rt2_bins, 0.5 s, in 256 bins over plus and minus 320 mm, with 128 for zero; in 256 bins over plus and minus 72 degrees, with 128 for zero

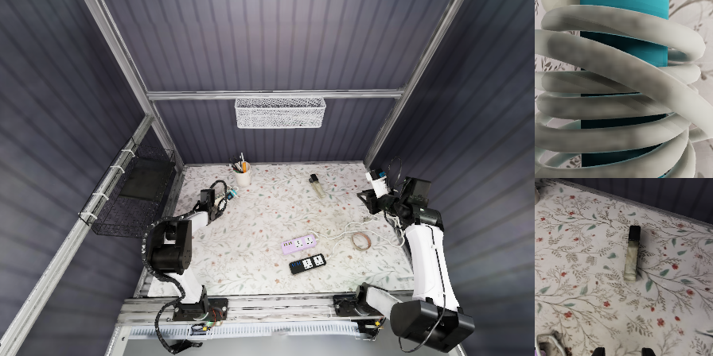R 327 -319 287, 74 33 -58, 41 -91 0, 22. L 438 313 38, 63 9 -77, -61 -55 -57, 30. Camera -86 49 912, 63 -1 -78, -2 -100 -1

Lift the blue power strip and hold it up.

0 128 128 128 128 128 128 195 115 112 129 128 128 143 255
